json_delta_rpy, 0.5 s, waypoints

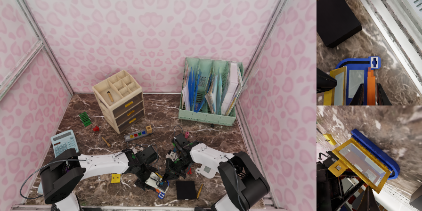R 151 -75 68, -33 63 -71, -19 -78 -60, 0. L 118 -27 47, -27 -43 -86, -84 54 0, 22. Camera -103 -57 912, 63 2 -77, 1 -100 -1

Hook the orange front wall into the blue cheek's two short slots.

{"right": {"position": {"x": 1.8, "y": -3.8, "z": -3.9}, "rotation": {"roll": -1.4, "pitch": -0.5, "yaw": -0.5}}, "left": {"position": {"x": 1.3, "y": 0.2, "z": 2.0}, "rotation": {"roll": 0.0, "pitch": 0.3, "yaw": 0.3}, "grip": 0.24}}
